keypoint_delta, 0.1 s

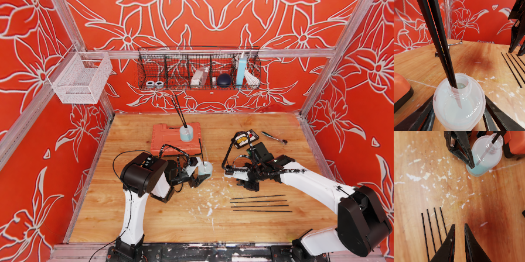R 176 790 389, -42 89 18, 15 -13 98, 16. L 32 837 475, 89 18 41, 42 -1 -91, 68. Camera 877, 0 76 65, 100 0 0

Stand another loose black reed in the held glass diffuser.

R508510493555519467547523477 L500500500497500508503500493
